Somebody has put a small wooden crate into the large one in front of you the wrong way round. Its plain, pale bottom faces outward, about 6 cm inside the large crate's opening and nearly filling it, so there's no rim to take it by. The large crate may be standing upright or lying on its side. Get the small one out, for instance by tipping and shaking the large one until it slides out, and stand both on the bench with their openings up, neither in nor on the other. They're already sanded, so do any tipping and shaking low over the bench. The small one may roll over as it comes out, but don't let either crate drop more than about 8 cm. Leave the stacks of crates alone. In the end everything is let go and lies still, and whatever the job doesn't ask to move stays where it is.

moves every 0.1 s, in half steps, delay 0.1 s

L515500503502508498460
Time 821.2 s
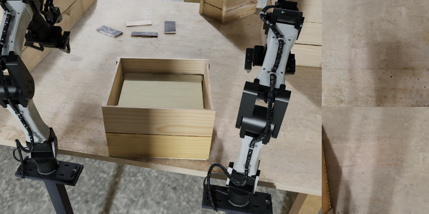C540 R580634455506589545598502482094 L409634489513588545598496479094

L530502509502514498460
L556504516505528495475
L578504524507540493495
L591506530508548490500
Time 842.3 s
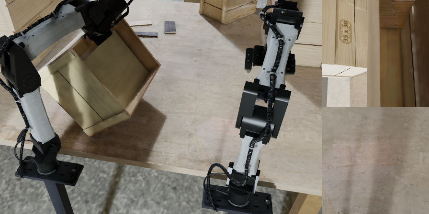C540 R580634455506589545598502482094 L439621502465549580559578478008

L543540500490506520493
L543540502490506520493
L543540502490506520493
L541540503491506520493
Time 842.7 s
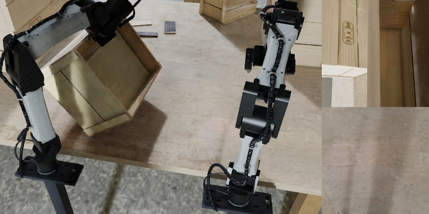C540 R580634455506589545598502482094 L441621502464547580556580479008

L533540504489506516493
L529540505489506516493
L527540505488506514493
L527540505488506514493
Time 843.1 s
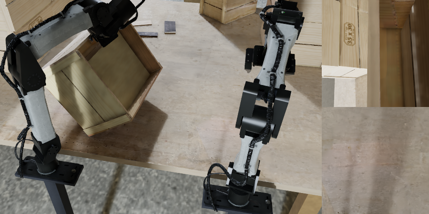C540 R580634455506589545598502482094 L442621501463547581556580479008

L527540505488506514493
L527540505488506514493
L525540505488506514493
L520540507488504510493
L514540510487502508493
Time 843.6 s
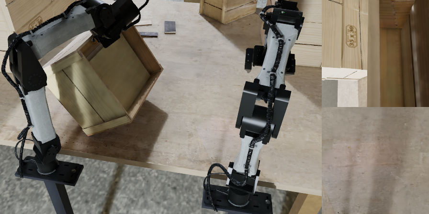C540 R580634455506589545598502482094 L444621501463545581553582479008

L514540510487502508493
L512540508487502508493
L512540508487502508493
L512540508487502508493
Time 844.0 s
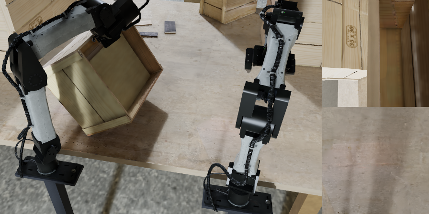C540 R580634455506589545598502482094 L444621501463545581553582479008

L538532495493506505514
L563524480497508505500
L584518468500510502496
L552534474496502509489
L536538477494496503509
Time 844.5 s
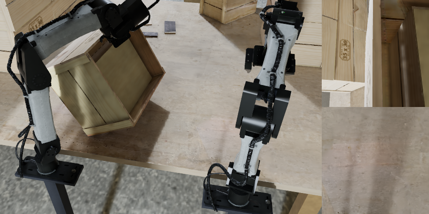C540 R580634455506589545598502482094 L458619497473543586555580477009

L542534472494494487512
L525534479491494494507
L529544478490492488519
L527548479488490480519
